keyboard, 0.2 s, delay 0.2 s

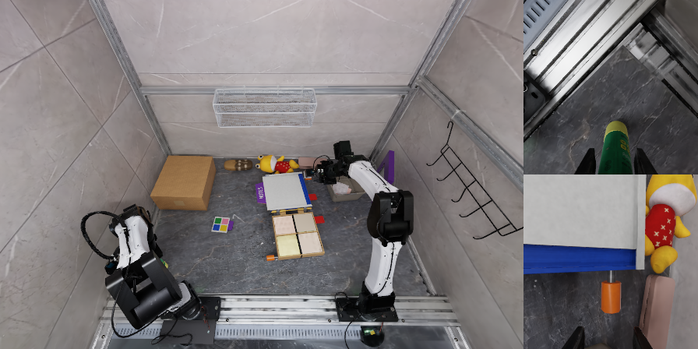R 245 754 626, -45 80 40, -10 -49 86, 36. L -402 778 248, -18 95 -24, -70 5 71, 29. Camera 892, 0 76 65, 100 0 0

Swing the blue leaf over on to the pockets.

R> a5 f9 w5 L> f5 x29
